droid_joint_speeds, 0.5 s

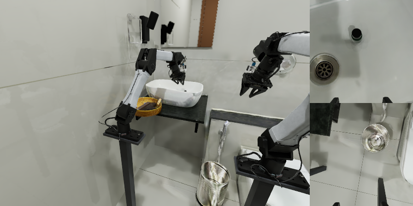R joints 14 63 70 -72 -7 8, 228 -231 225, 37 22 -90, 17 -97 -17, 39. L joints -16 127 121 -50 3 1, 541 148 169, 53 -20 -83, -32 -95 2, 43. Camera -502 -73 429, 86 36 -38, 39 -92 0

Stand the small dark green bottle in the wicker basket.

[0.00, 0.00, 0.00, 0.00, 0.00, 0.00, 0.58, -0.02, 0.06, 0.08, 0.00, -0.01, 0.00, 0.53]
